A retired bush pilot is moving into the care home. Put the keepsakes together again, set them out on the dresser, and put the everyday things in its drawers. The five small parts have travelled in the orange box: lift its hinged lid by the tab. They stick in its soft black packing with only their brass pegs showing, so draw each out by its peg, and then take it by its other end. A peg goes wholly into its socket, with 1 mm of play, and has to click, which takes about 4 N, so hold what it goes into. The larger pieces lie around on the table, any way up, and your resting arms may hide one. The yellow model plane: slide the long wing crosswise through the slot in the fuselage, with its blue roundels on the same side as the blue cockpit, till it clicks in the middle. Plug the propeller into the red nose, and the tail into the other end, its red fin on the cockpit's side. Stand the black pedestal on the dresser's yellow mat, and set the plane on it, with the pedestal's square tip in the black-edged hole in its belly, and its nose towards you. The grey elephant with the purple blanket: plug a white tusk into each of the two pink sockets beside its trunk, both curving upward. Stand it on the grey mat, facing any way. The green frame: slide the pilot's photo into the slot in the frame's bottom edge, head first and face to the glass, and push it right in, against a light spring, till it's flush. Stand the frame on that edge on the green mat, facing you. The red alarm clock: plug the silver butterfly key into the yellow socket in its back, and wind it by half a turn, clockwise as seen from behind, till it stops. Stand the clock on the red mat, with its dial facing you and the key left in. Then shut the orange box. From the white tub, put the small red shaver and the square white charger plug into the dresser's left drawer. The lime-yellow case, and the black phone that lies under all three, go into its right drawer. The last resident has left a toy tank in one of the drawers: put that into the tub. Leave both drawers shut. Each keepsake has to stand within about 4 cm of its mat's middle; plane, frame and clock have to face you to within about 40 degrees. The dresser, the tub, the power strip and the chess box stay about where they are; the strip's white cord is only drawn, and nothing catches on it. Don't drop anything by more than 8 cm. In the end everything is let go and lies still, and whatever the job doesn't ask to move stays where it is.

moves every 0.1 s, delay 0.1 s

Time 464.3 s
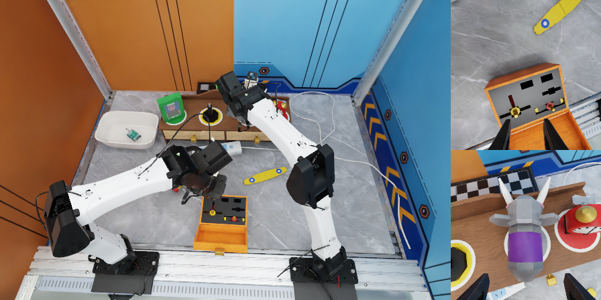C557 R514674401521575563595499469074 L488686329526595518592482466034

R497507494497499500500 L486514476482481518500
R497506496497499501500 L486515477483482517500
R497506497497499501500 L487512482487487514500
R496506497 L489512488492491511500
R496505498 L491512492495495508500
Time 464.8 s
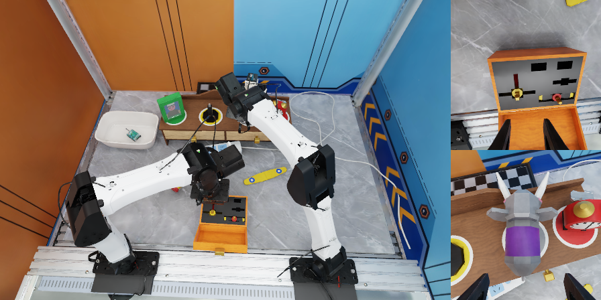C557 R514674399521576562595498470074 L486690322507600503599494488034

R496505499 L492513494497496507500
R496505499 L492516495497497507500
R496504499 L492517495497498507500
R496504499 L494517496497498506500
R496504499 L494516497498499506500
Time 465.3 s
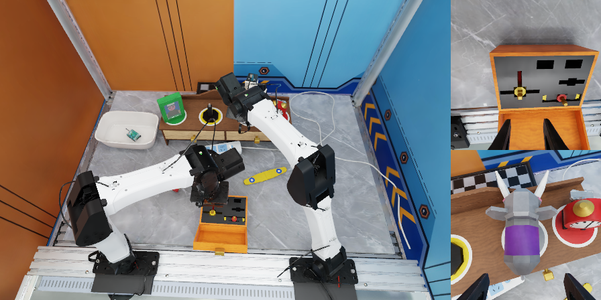C557 R514675399521576561595498470074 L485693321505600500600495492034

R496504499 L494515498498499506500
R496504499 L494512498498499506500
R496504499 L495510498498499506500
R497504500 L494509498498499506500
R498503500 L493508497498499506500
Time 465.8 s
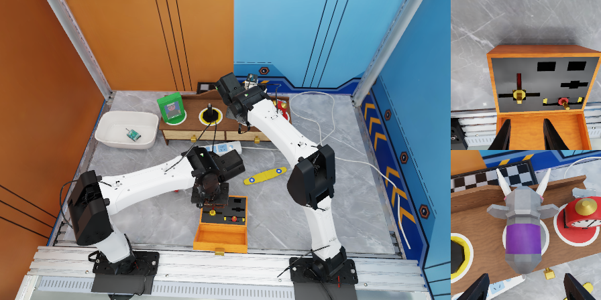C557 R514675399520577561595498470074 L485695321505600500600495492034

R498503500 L493508497499499506500
R499502501 L493508497499499506500
R499502501 L493508497498499506500
R499502501 L493507498498499506500
R499502501 L493507498498499506500
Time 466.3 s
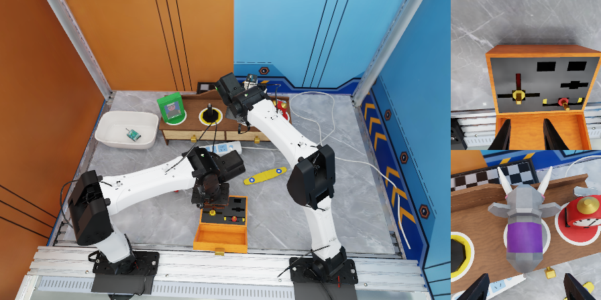C557 R514675399520577560596499471074 L485695321505600500600495493034

R499502501 L493507498499499506500
R499502501 L493507498499499506500
R499502501 L493507498499499506500
R499502501 L492507498498500506500
R500502501 L492507498498500506500
R500502501 L492506498499500506500
R500502501 L492505498499500505500
R500502501 L492505498499500505500
R500502501 L492505498499500505500
R500502501 L493505498499500505500
R500502501 L493505498499500505500
R500502501 L493504498499500505500
R500502501 L493504498499500505500
R500502501 L493504499499500505500
R500502501 L494504499499500505500
R500502501 L494504499499500505500
R500502501 L494503499499500504500
R500502501 L494502499500500504500
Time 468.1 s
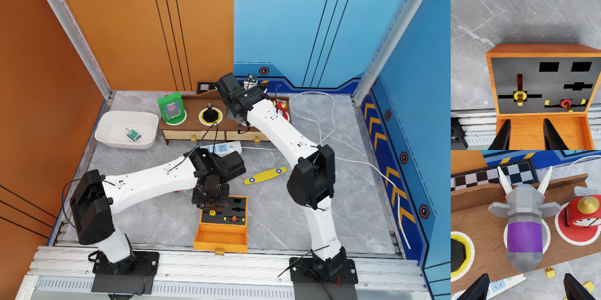C557 R514675399519577560596499471074 L485696321503600499600497493034

R500502501 L494502499500500504500
R500502501 L494502499500500504500
R500502501 L494504499500500504500
R500502501 L494506498500500504500
R500502501 L494509498500500504500
R500502501 L494510498500499504500
R500502501 L496511499
R500502501 L497511500
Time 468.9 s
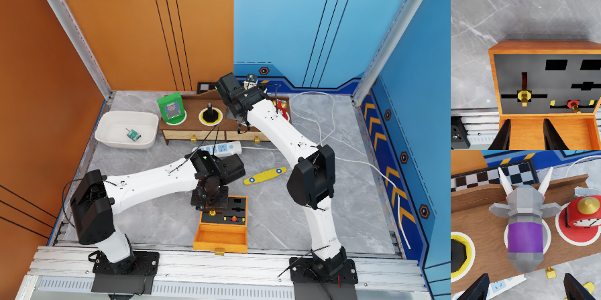C557 R513675399519577561596499471074 L484698319501600498600499492034

R500502501 L498509501
R500502501 L499507502
L500504503
L500503502
L499502502
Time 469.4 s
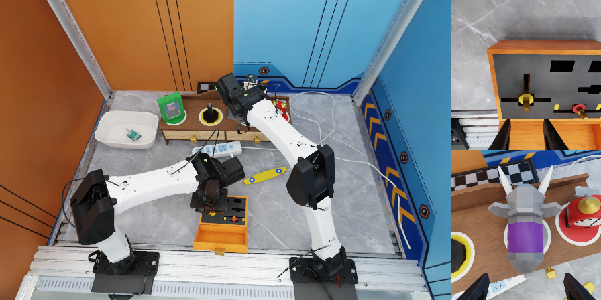C557 R513675399519577560596499471074 L483700319500600498600500493034

L499502502
L498502502
L498502502
L498502502
L498502502
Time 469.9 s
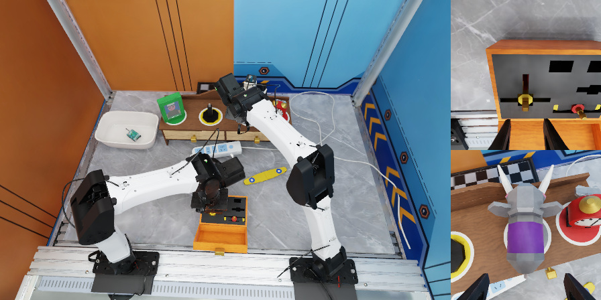C557 R513676399520577560596499471074 L483700319500600498600500493034

L498502502
L498502502
L499502501
hold
hold
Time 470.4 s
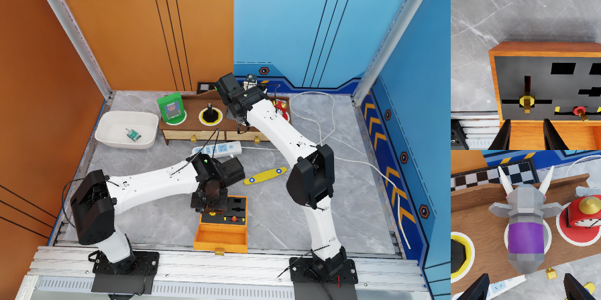C557 R513676399519577560596499471074 L483701319500600499600500493034

hold
L500503500
L500506500
L500509500
L500510500
L501510501
L502509501
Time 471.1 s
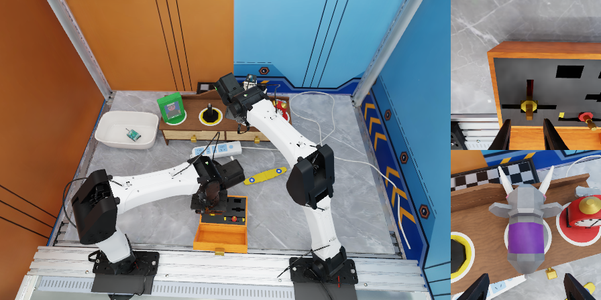C557 R513676399519577560596499471074 L482703319498600499600502493034

L502509502
L502509501
L502508501
L502505502
L502502502
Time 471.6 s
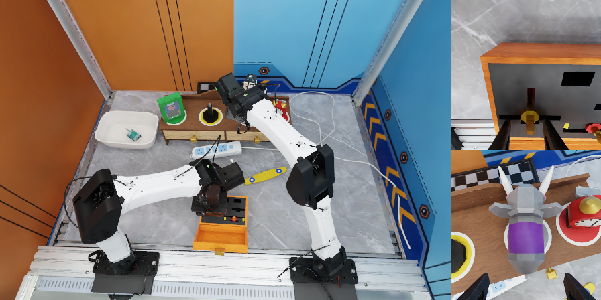C557 R513676399519577560596499471074 L482707319498600499600502493034

L502500501
hold
hold
hold
R501500498499500501500 L500500500500501500466
R501500497498500503500 L500500500500501500466
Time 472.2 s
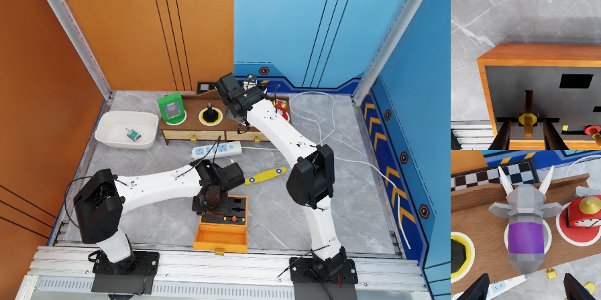C557 R513676399519577560596499471074 L483707319499600499600501493034

R504499492495501509500 L500500500500500500486
R505498486491502515500 L500500500500500500493
R508495481487503521500 L500500500500500500493
R511490476486504524500 L500500500500500500493
R510486472485505526500 L500493500
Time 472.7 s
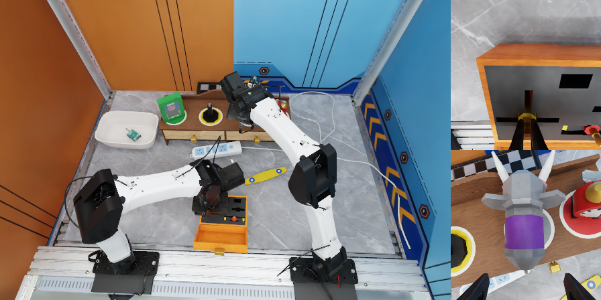C557 R514677397511584554595507469074 L483707319499600499600501493008

R507485469484505527500 L500486500
R504487468483505527500 L500473501
R503491467482504527500 L500462501
R502492467481504527464 L500459503501503497493
R502490468482505527464 L498461505503506495493
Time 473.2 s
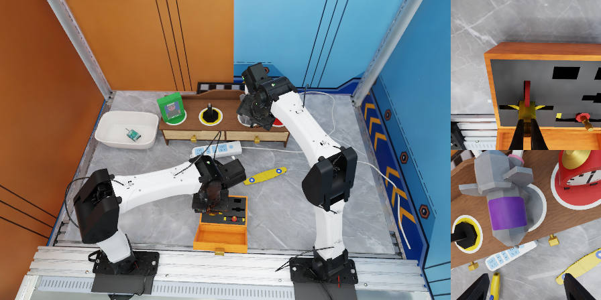C557 R518674390489591539586529458067 L483702319498600499600502493008

R501488469482505527480 L498467511507511490493
R501487469482505526500 L500469516510516486493
R500486470482505527500 L502472523514519483493
R500486470481505527500 L503476525515520483493
R500485470481505527500 L506480526516521483493
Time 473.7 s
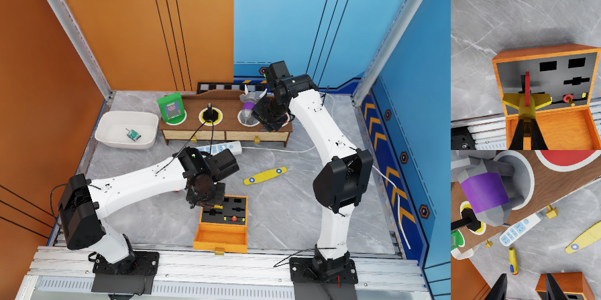C557 R521673383465591523571542443039 L483693323509599505598492480008

R499484471481505526500 L509479527517522482493
R498482471482505527500 L513477529518522481493
R497481472482505527500 L517475528519523480493
R497481472481505527500 L521473529519523479493
R497479473481505527500 L522473529519523479493
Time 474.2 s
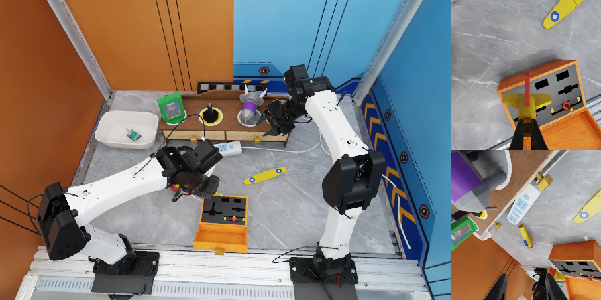C557 R523672377442581510552546428039 L483690332527595517589482457008

R497479473481505527500 L523471529520523479493
R497479473481505527500 L523470528521523478493
R496478474481505528500 L523469527522523478493
R496477475481505528500 L523468526523523477493
R496476477481505528500 L522468525524523477493
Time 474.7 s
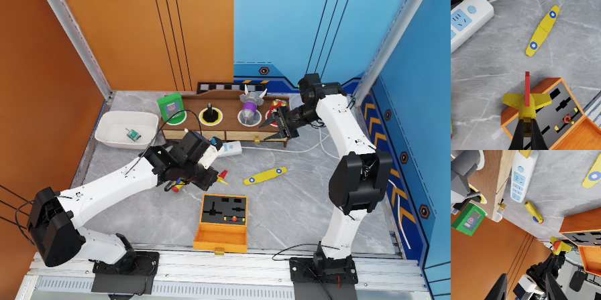C557 R524670373424565502535542416039 L486688340546586523575477438008

R497475478481506528500 L521467523525524477493
R496475479482506527500 L521465522527524478493
R495475480482506527500 L520463521528524478493
R487477484487504522500 L520462519529523478493
R480481488491503518500 L519462519530523478493
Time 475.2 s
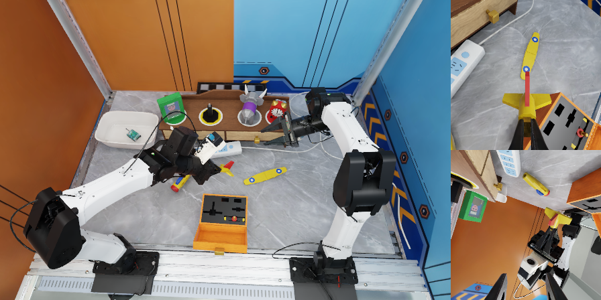C557 R524669367409541496516528405039 L490686349567570526553479418008

R481482491496502513500 L520462518530522478493
R483483492499501510500 L521462519531522478493
R489482494500501509500 L522464519531522479493
R494484494500500507500 L522464519531521480493
R496485493499500507500 L520463518530520481493
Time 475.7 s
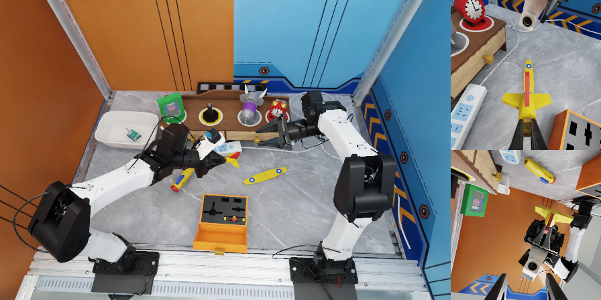C557 R519668367406533498511525404039 L494683356584549525533491406008

R497486492499499506500 L518463515528518482493
R497486491499499506500 L515464512525516484493
R497486490500499506500 L512466508522513486493
R497486490500499506500 L510467507520512488493
R497487490500498506500 L508467507520511489493
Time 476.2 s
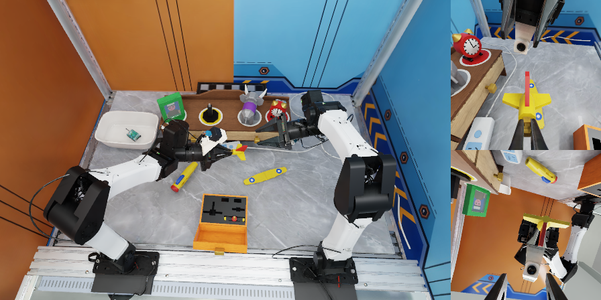C557 R519668367406533499510524403039 L499680361592533520519505402008

R497487489499498506500 L508469508519510489493
R497487489499498506500 L508469509519510489493
R497487490500498506500 L506469508517509490493
R497487490500498506500 L505470506516508491493
R497487490500498506500 L504470505515507492493
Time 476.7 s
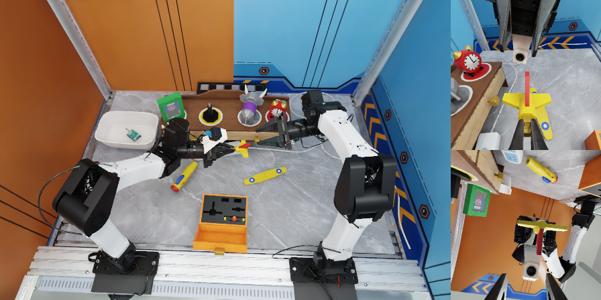C557 R519668367406533499509524403039 L502680363595526516514512402008

R497487490500498506500 L503472503513506493493
R497487490500498506500 L502474503512505494493
R497488490500498505500 L501476502511504494493
R498491492499499504500 L501477503510504494493
R499495494 L501477502510504495493
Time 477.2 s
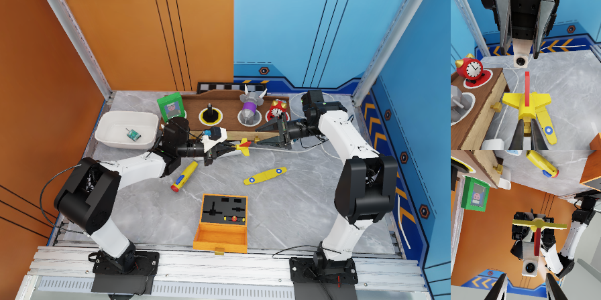C557 R518665366404529498510526404039 L502678364596522515512517402008

R500499497 L501479502509504495493
R500500498 L500479502509504495493
L500479502509504495493
L500479502509504495493
L501480502508504495493
L501480502508504495493
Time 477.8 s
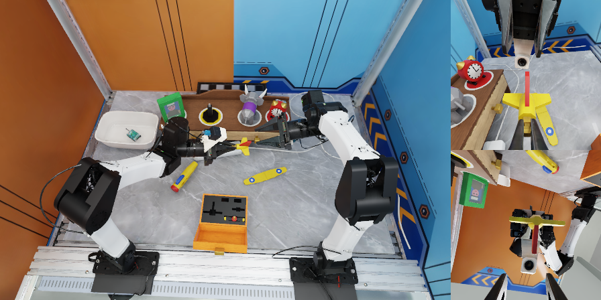C557 R518664365404528498510526404039 L502677364597521515511518402008

L501482502508503496493
L501484501507503497493
L501485501506502497493
L500486502506502497493
L500486502506502497493
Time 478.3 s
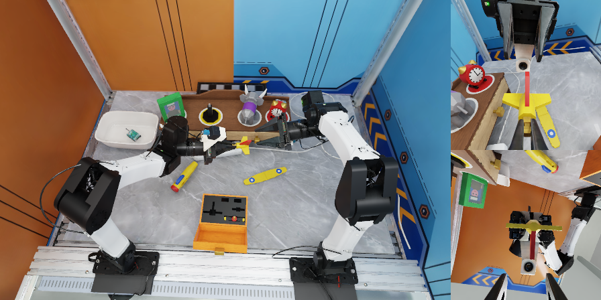C557 R518665365404528498510525404039 L502676364597520514510519402008

L500486502506502497493
L500486501506502497493
L501486501506502497493
L500486501505502497493
L500486502505502497493
L500486502505502497493
L500486501505502497493
L501486501506502497493
L501486501506502497493
L501486501505502497493
L500486501505502497493
L500486501505502497493
L501486501505502497493
L500486501505502497493
L501486501505502497493
L501481502508503496493
L501475502510504495493
L501475502510504495493
L500478502509503495493
L500485501506502497493
L500490500504502498493
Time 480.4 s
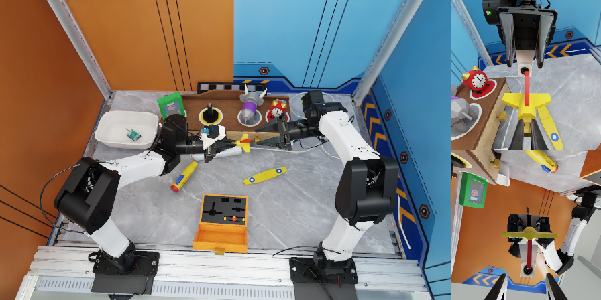C557 R518664365404528498509525404039 L503673364598517514510522403008

L500494500502501499493
L499496500
L499496500
L500496500
L499496500
L499496500
L499496500
L500496500
L500496500
L499496500
L499496500
L499496500
L500496500
L500496500
L500496500
L500496500
L500496500
L500496500
L500496500
L500497500
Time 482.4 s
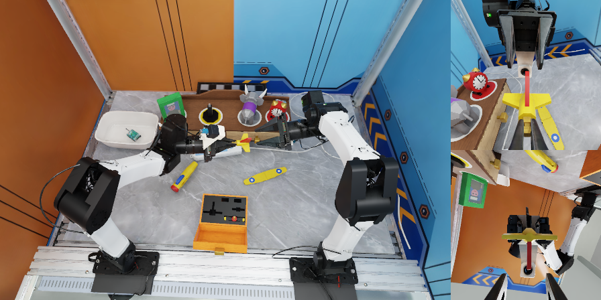C557 R518664365404528498509525404039 L503673364598516513509523403008

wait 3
R498501499
R496502499
R490504498
R485504498
R484503499
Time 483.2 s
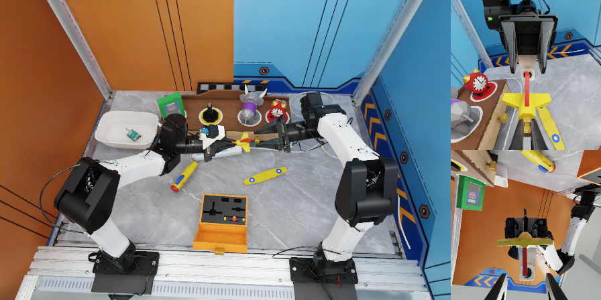C557 R517666363404528497510522403039 L503672364598516513509524403008

R488501503503501500500
R491500506503501500500
R492501507503502499500
R490501505503501499500
R490502504504501499500
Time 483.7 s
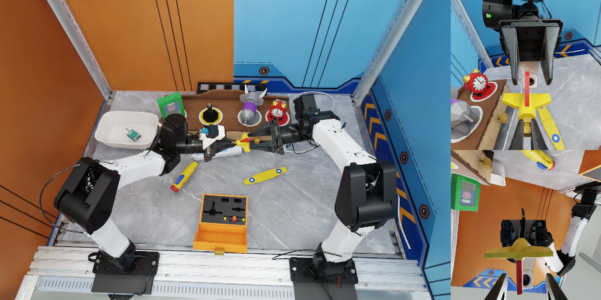C557 R512667362404527496510520403039 L503672364598516513509524403008

R491501505504501499500
R493501506504501499500
R495501506504502499500
R497501506504502498500
R498501505504501498500
